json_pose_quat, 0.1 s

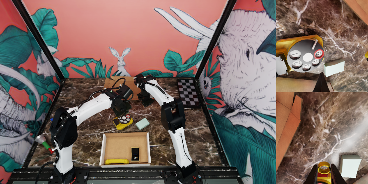R 412 -116 84, 6 -4 -100, -84 -54 -3, 21. L 338 9 105, 21 -21 -95, 46 -84 29, 0. Camera -126 -58 870, 64 -1 -77, -1 -100 0
{"right": {"position": [0.412, -0.116, 0.084], "rotation": [0.003, 0.876, -0.481, 0.034], "gripper": 0.021}, "left": {"position": [0.338, 0.009, 0.105], "rotation": [0.130, 0.957, 0.248, 0.077], "gripper": 0.000}}

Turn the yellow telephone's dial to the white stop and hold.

{"right": {"position": [0.413, -0.115, 0.077], "rotation": [0.006, 0.870, -0.492, 0.028], "gripper": 0.015}, "left": {"position": [0.337, 0.007, 0.084], "rotation": [0.106, 0.956, 0.264, 0.075]}}
